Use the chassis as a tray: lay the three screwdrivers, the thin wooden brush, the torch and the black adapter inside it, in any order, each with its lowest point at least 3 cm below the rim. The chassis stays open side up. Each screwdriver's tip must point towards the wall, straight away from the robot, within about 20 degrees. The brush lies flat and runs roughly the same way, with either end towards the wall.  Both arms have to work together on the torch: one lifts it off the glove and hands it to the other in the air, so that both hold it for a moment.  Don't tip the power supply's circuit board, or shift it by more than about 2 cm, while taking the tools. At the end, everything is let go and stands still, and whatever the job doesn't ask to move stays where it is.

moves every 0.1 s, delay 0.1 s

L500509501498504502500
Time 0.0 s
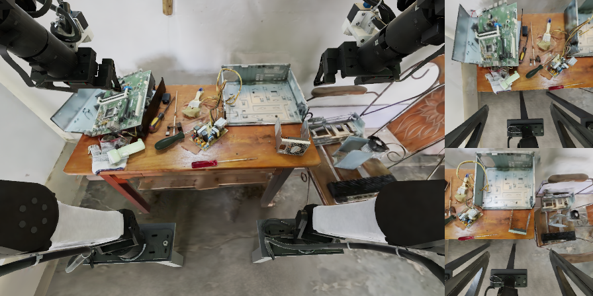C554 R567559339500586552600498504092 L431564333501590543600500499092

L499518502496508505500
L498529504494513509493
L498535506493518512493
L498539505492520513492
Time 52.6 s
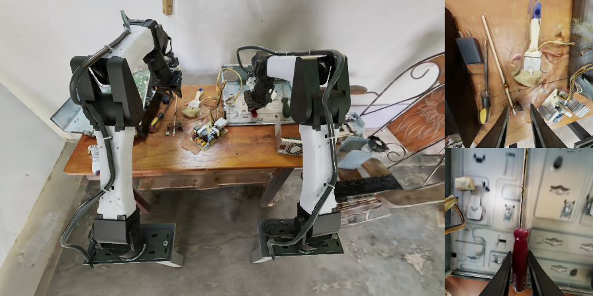C554 R535633396493596528598501520023 L458614389518597513598484485029

R503500505 L481510504500504521500
R504500504 L481509503500504520500
R504500504 L481507504500504520500
R504500504 L481506505500503519500
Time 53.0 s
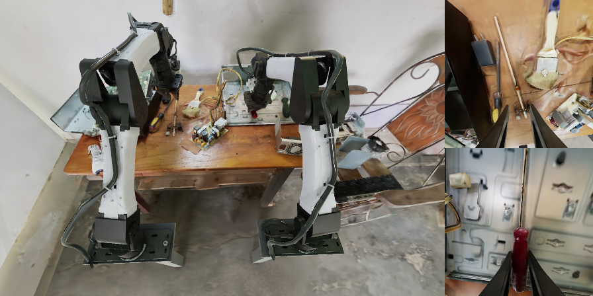C554 R535634396494596528598501520023 L453617391502599513598500481029

R503500503 L484506504500503517500
R502500502 L485505502500503515500
L485504502500503515500
L486505502500502515500
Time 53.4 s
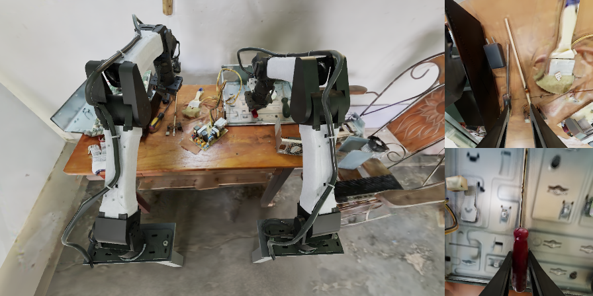C554 R536634397494596529598500520023 L450618393490598515597513479029

L486507501499502515500
L489507501498502513500
L491507499498502510500
L493504499498501508500
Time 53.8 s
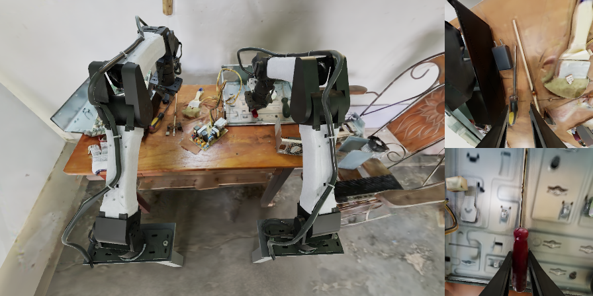C554 R536634397494596529598500520023 L447619394482597516595521478029

L495501498499501506500
L496501498499501505500
L496501498499501505500
L497501498499501504500
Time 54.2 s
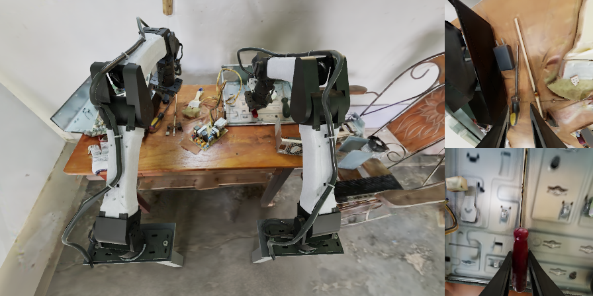C554 R536634397494596529598500520023 L446619394479597516594524477029

L498502498499501503500
L498502498
L499502498
L500502498
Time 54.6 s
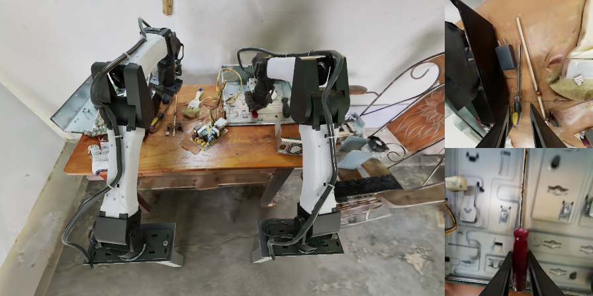C554 R536634397495596529598500520023 L446619394476596516593527476029

L500502498
hold
hold
L501496501
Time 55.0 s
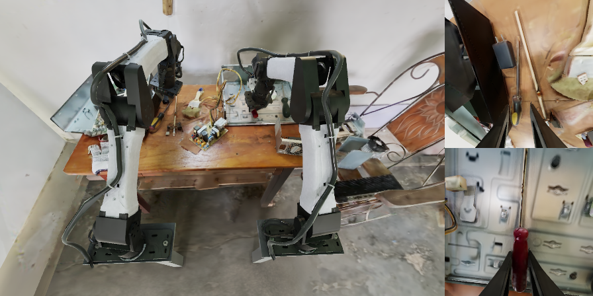C554 R536634397495596529598500520023 L446621393476596514593527476029

L501497501
R500500500500500501515 L497508504
R500500500500500501515 L494519506
R500487498500499501512 L490530505
R500474495 L488536504
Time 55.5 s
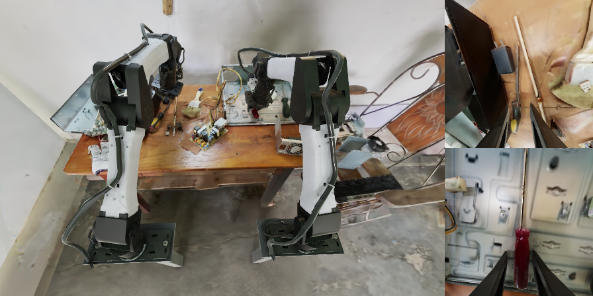C554 R536634397495596529598500520036 L446624395476596517593527476029

R499461489 L489532502
R498447489504500502500 L488529499496499500500
R498441490507500502500 L489523498496498500500
R496441483508501503500 L492517498497499499500
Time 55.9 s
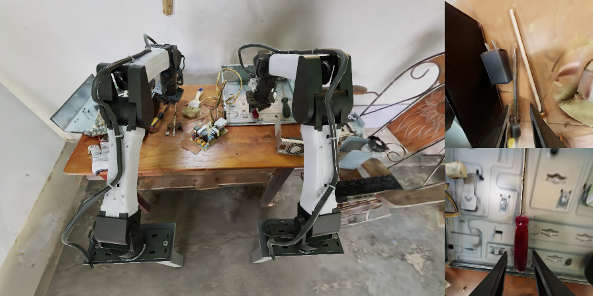C554 R537629393495597525598500520036 L445631397476596517593528475029

R496451471505501503500 L493513499
R495460462502501504500 L493511498
R494463460501502504500 L493510498
R493462459501502505500 L494510498
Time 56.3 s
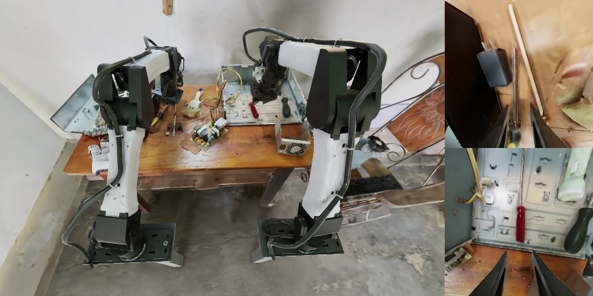C554 R538616387494595531598500519036 L444632397476596517593528475029

R491462459501502506500 L494510498
R489462458502501506500 L495510498
R489463458502501506500 L498507499
R489465458501501506500 L500504499
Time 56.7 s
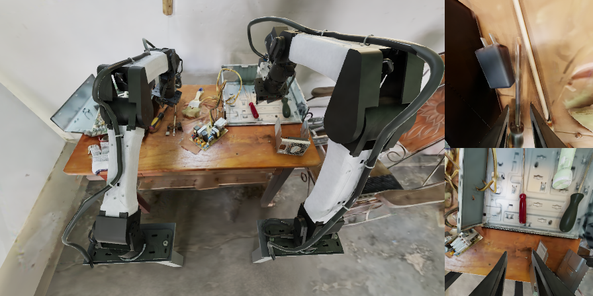C554 R538605376493594533598502517036 L442634396476596515593527475029

R490466458501501506500 L501501500500500500470
R490467458501501506500 L501499500500500500470
R491474465500501506500 L501499500500500500491
R491483477500501505500 L501499500500499500493
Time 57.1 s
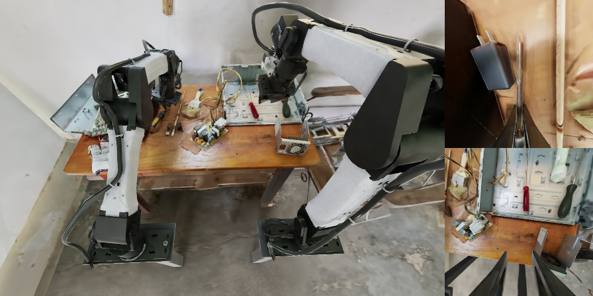C554 R537595365490593535599504516036 L442635396476596515593527475008

R492494485499500504500 L501499500500499500493
R492499487498500503500 L508488498501499500493
R493499487498500503500 L513478496
R493498488 L511477498
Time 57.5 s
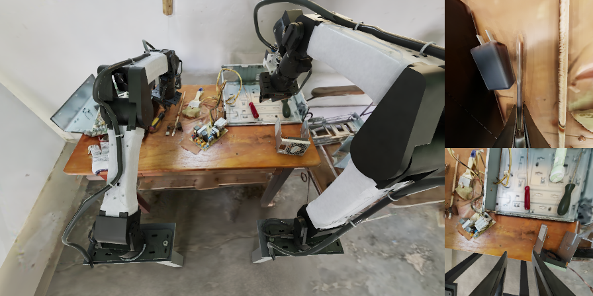C554 R537592363489593536599506516036 L442635396476596514593527475008

R493497488 L509468502505499500493
R494496491 L507463505507500500493
R496496495 L505459506508500500493
R499499497 L504455507509500500493
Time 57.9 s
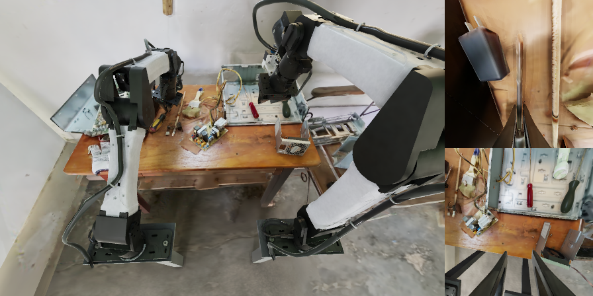C554 R535592361487593535598508516036 L444634393476597510593525475008

R500501498 L504452508510500500493
L504450508511500500493
L504449509511500500493
L504449508511500500493
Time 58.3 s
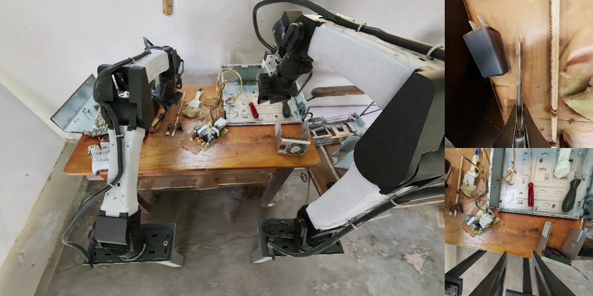C554 R535592360486593535598509515036 L444632392476597509593525475008

L504451508511500500493
L504453507510500500493
L504455507510500500493
L504458508510500500493
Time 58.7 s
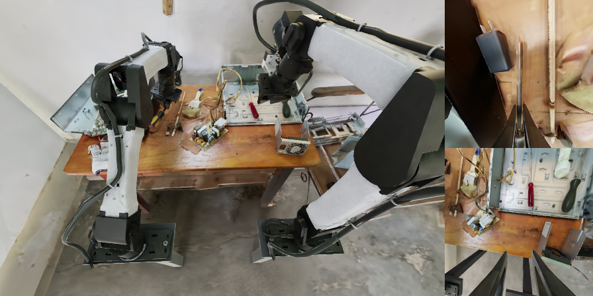C554 R535592360486593535598509515036 L443629392476597510593525475008

L504460508510500500493
L504460507510500500493
L504460507509500500493
L504460507509500500493
L504465507509500500493
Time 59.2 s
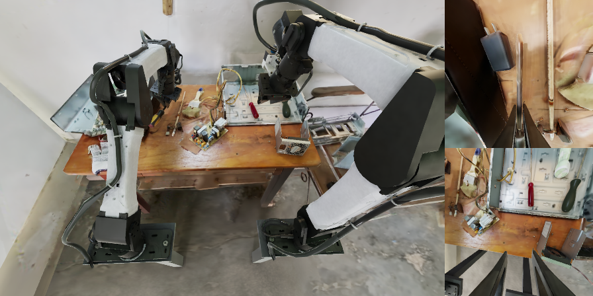C554 R535592360486593535598509515036 L444625393477596512593526475008

L502475505507500500493
L500488503503500501493
hold
L498507500
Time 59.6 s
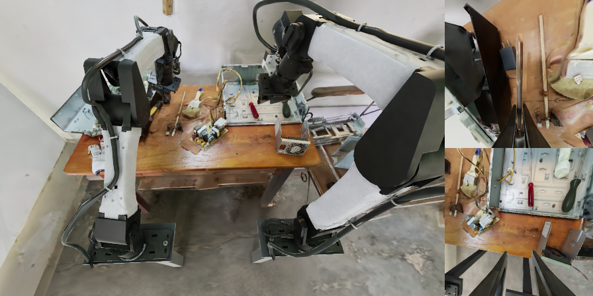C554 R535592360486593535598509515036 L445617394477595520594527477008

L498509498
L499509498
L499509498
L499509498
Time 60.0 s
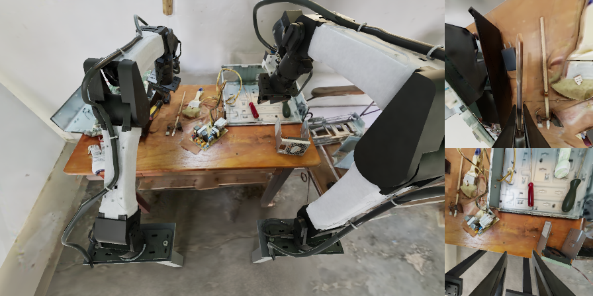C554 R535592360486593535598509515036 L445617395477595520593528477008

L500508499
L500508499
L500508500
L500505500
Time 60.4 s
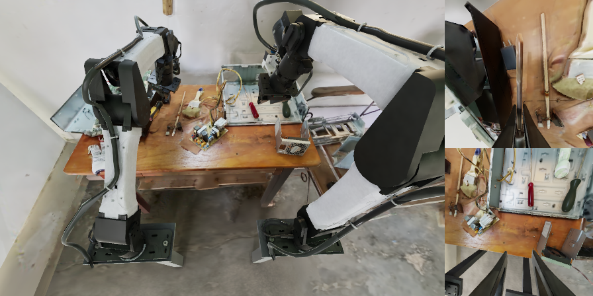C554 R535592360486593535598509515036 L444618394476595518593528477008

hold
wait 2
L506498498500499495493
L512497496500498490493
L521494493500496483493
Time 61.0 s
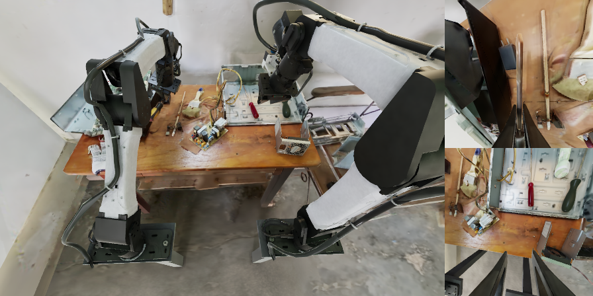C554 R535592360486593535598509515036 L445619394477596518594527477008

L528491490499495478493
L532487488499494475493
L533482488500494473493
R495501499 L534478487501494471493
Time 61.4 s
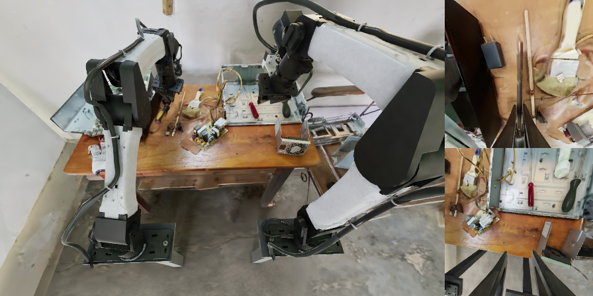C554 R535592360486593535598509515036 L452620392492599514598510481008

R490501499499500502500 L535474486501494471493
R482502497498500503505 L536469488502493470493
R477502496498501505505 L536468488502493470493
R471503496497502507506 L535469487502493470493
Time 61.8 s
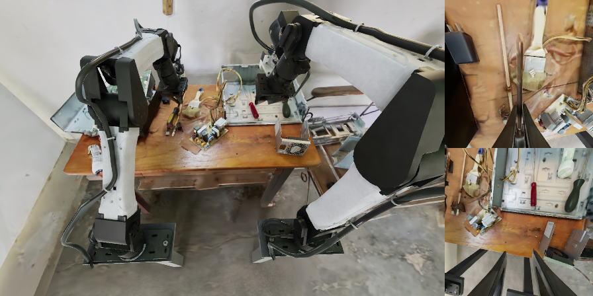C554 R532592359485593535598509517039 L462619388515598512598486487008

R467504496496503509500 L534470486501493469493
R464505496496504510505 L534469485501493469493
R463506497496504510500 L533468485500493469493
R463507498495504510506 L533467485500494469493
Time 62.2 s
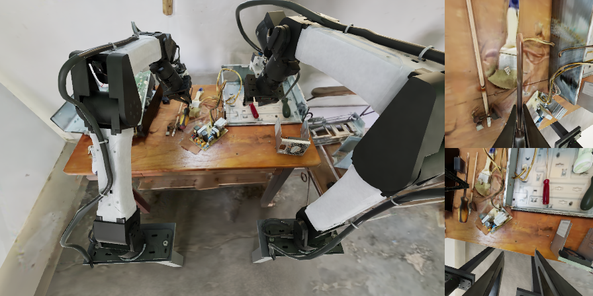C554 R523591357480592533597516516045 L472617385538591515592462493008

R463509497494504510500 L533467485499494469493
R462510498494504510505 L533467483499494469493
R463509498495504510500 L532467482498494469493
R472509499495503507500 L524468484498496475493
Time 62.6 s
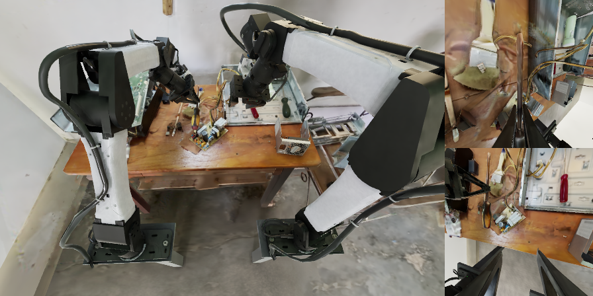C554 R512592355472591531596524514052 L481614383558579519581441499008

R476510499495503506500 L522469484497497477493
R478510500495503506500 L521470486499498479493
R478509501496502506500 L520471485499498480493
R481509500496502505500 L518472485499499482493
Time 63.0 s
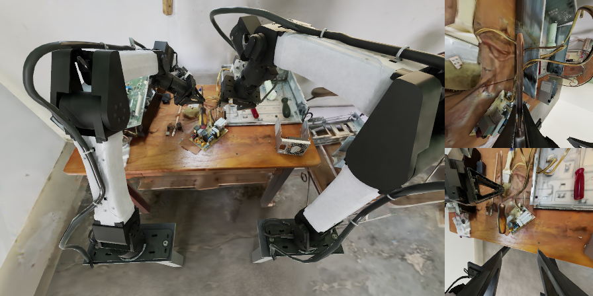C554 R506592354468590530595530511052 L486612382570568522569428504008

R483510500496501504506 L517472485499500484493
R485510501496501503506 L516473485499501485493
R486510501496501503500 L515473486499501486493
R485510501497501503500 L515474486500501486493
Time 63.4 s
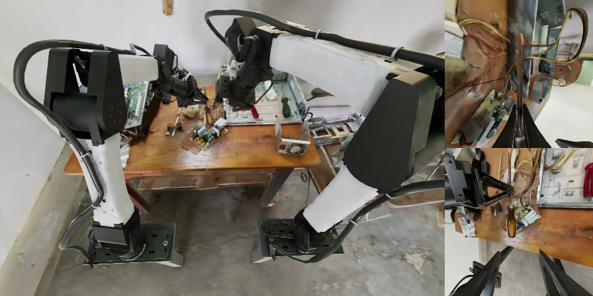C554 R503592353466589529594533510058 L490610381576561523561421507008

R485508502497501503500 L515474486500501486493
R488509501497500503500 L512475486500501488493
R491509502497500502500 L509477487500502491493
R492508502 L507477488500502493493
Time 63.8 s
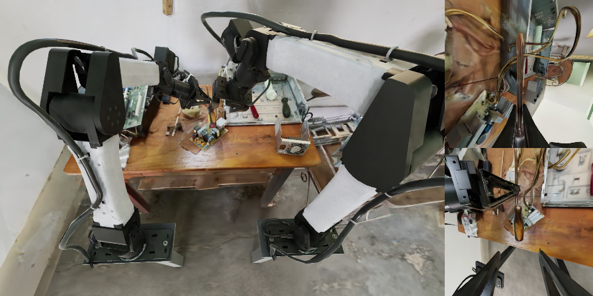C554 R500592353464589529593535509058 L493609380580555524555417509008

R493508502 L506478489501503494493
R493509502 L506478489502503494493
R493509502 L505478490502503494493
R495507502 L504480492502503495493
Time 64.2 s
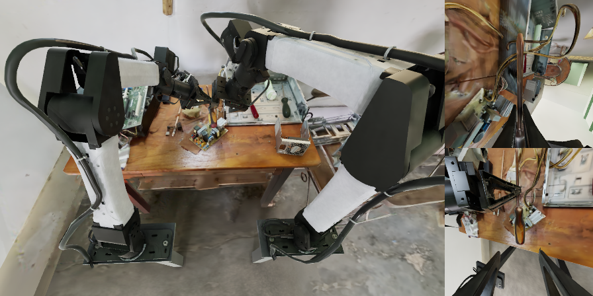C554 R500593353463589528593536509058 L493608379581554524553416510008

R497504501 L503488495502502496493
R498501501 L502496497
L500502498
L499502500
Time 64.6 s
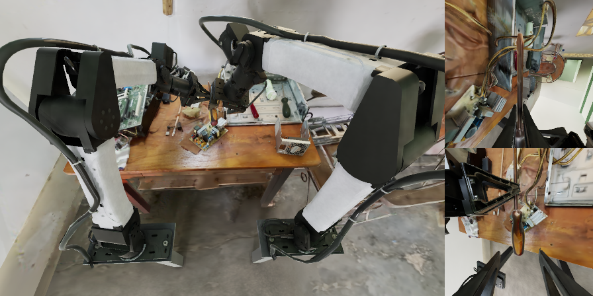C554 R499595354463589527593536508058 L494603377583550523550414507008

hold
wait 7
R496508503
R492518506
R492525505
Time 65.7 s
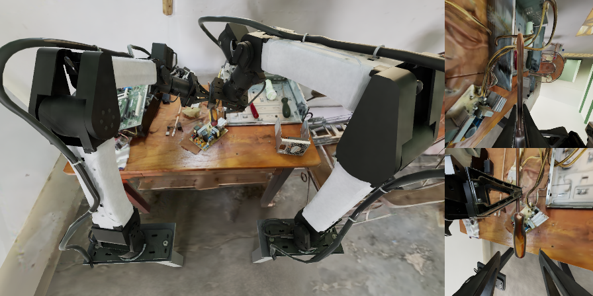C554 R497595355462588528592537509058 L494603377584550523550413507008

R494530502497501498500
R497523500497501498500
R499517500498501498500
R502511499
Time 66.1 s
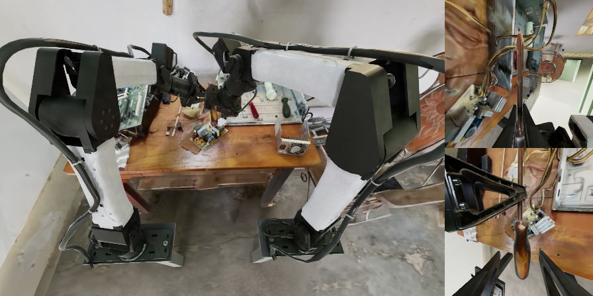C554 R494602357461588527592537509058 L494603377584550523550413507008

R503508499
R503507498
R503506498
R503506498499501498486
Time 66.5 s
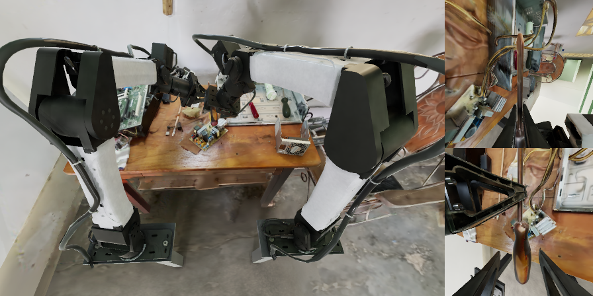C554 R494603357461588527592538509058 L494603377584550523550413507008

R504506499499501498486
R503505499499501498484
R502504499500501499491
R502502500500501499460
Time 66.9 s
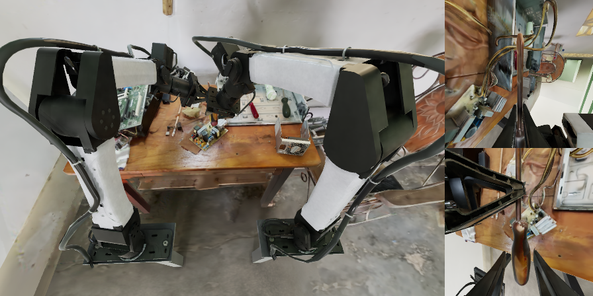C554 R494604356462589526592537509038 L494603377583550523550414507008

R502500500500501499463
R501498501501500500471
R501498501501500500471
R501498501501500500471
L500501500500500500525
R501498501 L500501500500500500525
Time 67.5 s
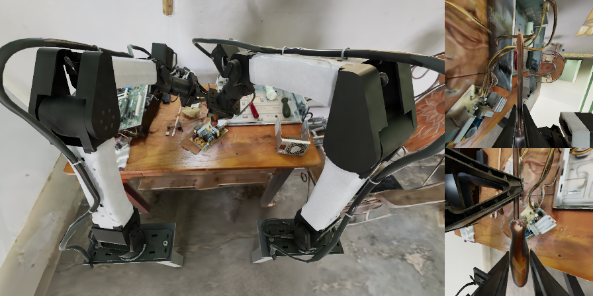C554 R494605356462589526593537508029 L494603377583550523550414507011

L500501500499500500518
hold
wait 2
R499498500 L488495496499501501500
R499498500 L476489493499501503500
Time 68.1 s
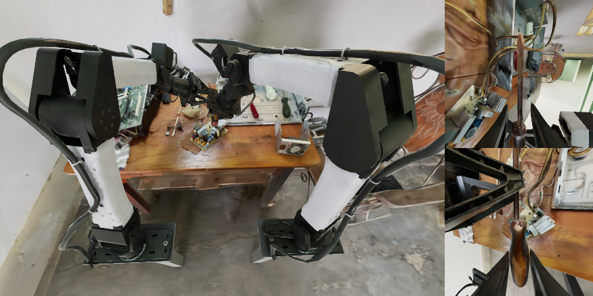C554 R494605356463589526593536508029 L494604376583551522550414508031

R512497504 L466487497504503509500
R525497509 L459484505509504516500
R536492513501500499490 L466490510512505519500
R540485514501498498490 L474498513513506520500
